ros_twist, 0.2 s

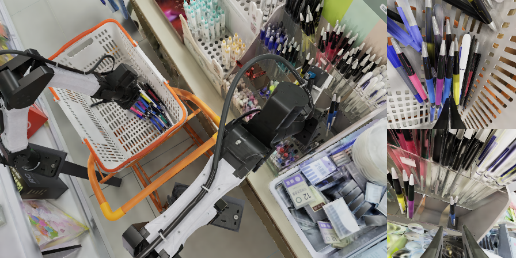R 266 -511 293, 58 -63 -51, -54 -77 34, 24. L 342 73 -113, 28 -15 -95, 84 -45 32, 0. Camera 1 -371 900, 25 18 -95, 26 -96 -11

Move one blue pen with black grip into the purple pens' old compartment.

right_twist: {linear: {x: 0.061, y: -0.058, z: -0.040}, angular: {x: 0.00, y: 0.00, z: 0.00}}
right_gripper: {position: 0.024}
left_twist: {linear: {x: 0.010, y: -0.010, z: -0.022}, angular: {x: 0.00, y: 0.00, z: 0.03}}
left_gripper: {position: 0.000}
